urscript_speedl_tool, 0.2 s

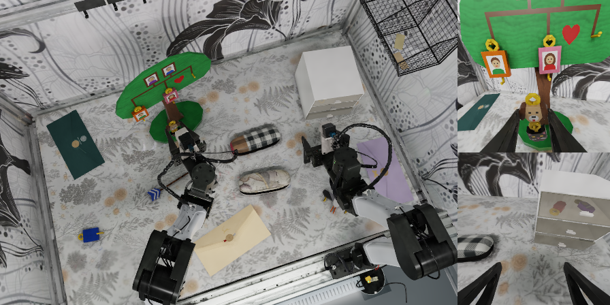R 276 1032 358, -22 43 88, 96 -6 27, 92. L -150 930 341, -51 -4 86, 86 7 51, 39. Camera 1112, 0 96 28, 100 0 0

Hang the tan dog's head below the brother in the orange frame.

speedl(in_tool([0.000, 0.000, 0.000, 0.00, 0.00, 0.00]), a=5) # right
rq_move(0) # right
speedl(in_tool([-0.014, -0.087, -0.008, 0.13, -0.11, 0.01]), a=5) # left
rq_move(255) # left
